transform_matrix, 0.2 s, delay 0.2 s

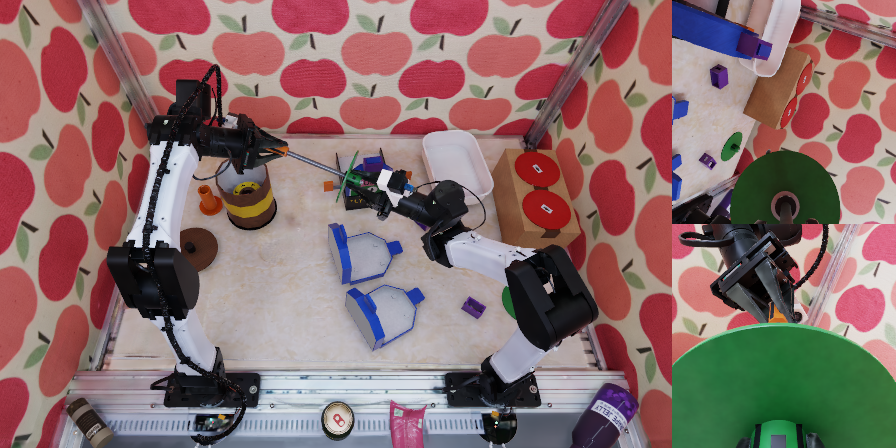R 357 1 303, 35 92 18, 85 -39 36, 26. L 419 155 329, 29 -85 -45, 41 -31 86, 20. Camera -141 50 963, 51 -1 -86, 0 -100 1
right matrix: -0.401 0.848 0.348 0.357 -0.025 -0.390 0.921 0.001 0.916 0.360 0.177 0.303; gripper: 0.026
left matrix: 0.867 0.409 0.286 0.419 0.427 -0.312 -0.849 0.155 -0.258 0.858 -0.445 0.329; gripper: 0.020

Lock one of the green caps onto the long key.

right matrix: 0.377 0.853 0.362 0.359 -0.324 -0.244 0.914 0.000 0.867 -0.462 0.184 0.304; gripper: 0.000
left matrix: 0.870 0.410 0.273 0.418 0.415 -0.312 -0.855 0.153 -0.265 0.857 -0.442 0.330; gripper: 0.000
